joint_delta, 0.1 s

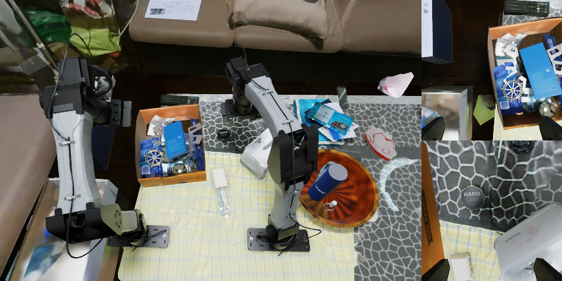R joints 20 108 104 -77 2 12, 368 -99 170, 16 2 -99, 14 -99 0, 82. L joints 13 76 98 -84 6 11, 269 274 307, 48 1 -88, 1 -100 0, 92. Camera -162 -22 899, 52 2 -86, 3 -100 -1

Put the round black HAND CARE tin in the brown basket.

R523561552497499524499
